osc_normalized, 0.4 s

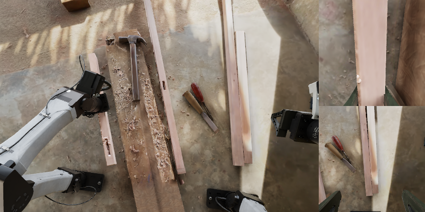R 278 -353 307, 46 1 -89, 1 -100 -1, 92. L 305 263 75, 19 9 -98, 37 -93 -1, 30. Camera 148 -13 771, 26 5 -96, 12 -99 -1

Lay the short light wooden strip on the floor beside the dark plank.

[0.000, 0.000, 0.000, 0.000, 0.000, 0.000, -1.00, -0.003, 0.015, -0.161, 0.002, -0.005, -0.002, 1.00]
